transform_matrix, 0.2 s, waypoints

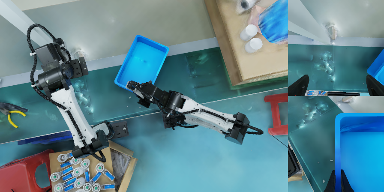R 156 16 142, 42 58 -69, 82 -58 1, 8. L 279 250 292, 45 1 -89, 3 -100 0, 94. Camera -18 12 1082, 16 -3 -99, -19 -98 0
right matrix: 0.394 0.817 0.421 0.156 0.571 -0.577 0.584 0.016 0.720 0.010 -0.694 0.142; gripper: 0.008
left matrix: 0.893 0.032 0.449 0.279 0.029 -0.999 0.014 0.250 0.449 0.000 -0.894 0.292; gripper: 0.094

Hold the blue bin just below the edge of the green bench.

right matrix: 0.343 0.879 0.330 0.120 0.631 -0.476 0.612 0.006 0.695 -0.002 -0.719 0.136; gripper: 0.000
